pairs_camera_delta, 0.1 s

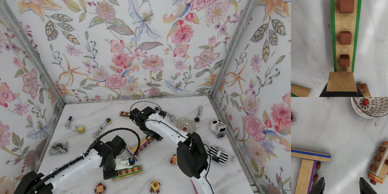R 77 208 844, 42 43 80, 79 27 -56, 49. L -161 377 759, 3 69 72, 24 70 -68, 31. Camera 866, -2 -70 -72

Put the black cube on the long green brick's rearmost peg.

R: position x=+0 y=+0 z=+0 rotation rx=+0.0 ry=+0.0 rz=-0.1 grip=-1 | L: position x=-5 y=+4 z=-7 rotation rx=+0.6 ry=+0.3 rz=-0.4 grip=-31
